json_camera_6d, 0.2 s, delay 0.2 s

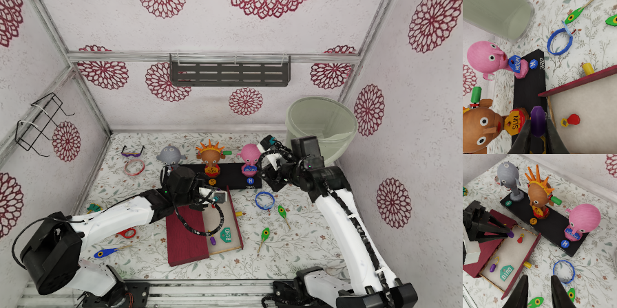R 100 56 727, -54 2 84, 74 -47 49, 24. L -63 136 839, 64 1 77, -2 100 1, 14. Camera 887, 1 -64 -77
{"right": {"position": [0.100, 0.056, 0.727], "rotation": [-0.402, -0.884, -0.240, 0.737, -0.468, 0.488], "gripper": 0.024}, "left": {"position": [-0.063, 0.136, 0.839], "rotation": [0.765, 0.021, -0.644, -0.020, 1.000, 0.009], "gripper": 0.014}}

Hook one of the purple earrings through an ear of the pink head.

{"right": {"position": [0.046, 0.074, 0.729], "rotation": [-0.540, -0.838, -0.080, 0.644, -0.473, 0.601], "gripper": 0.030}, "left": {"position": [-0.059, 0.112, 0.803], "rotation": [0.642, 0.258, -0.722, -0.074, 0.958, 0.277], "gripper": 0.000}}
